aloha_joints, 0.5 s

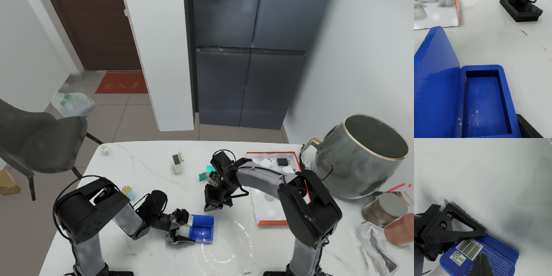R joints 35 106 67 -43 -34 34, 230 -26 65, -23 54 -81, -2 -84 -55, 0. L joints -37 109 22 46 54 35, 163 22 17, -14 -90 -41, -99 14 2, 64. Camera -85 -34 846, 64 1 -77, 0 -100 -1
[-0.645, 1.906, 0.381, 0.801, 0.935, 0.607, 0.70, 0.617, 1.849, 1.174, -0.744, -0.596, 0.602, 0.00]

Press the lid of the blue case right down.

[-0.645, 1.906, 0.380, 0.801, 0.937, 0.608, 0.64, 0.707, 1.717, 1.053, -0.674, -0.571, 0.731, 0.00]
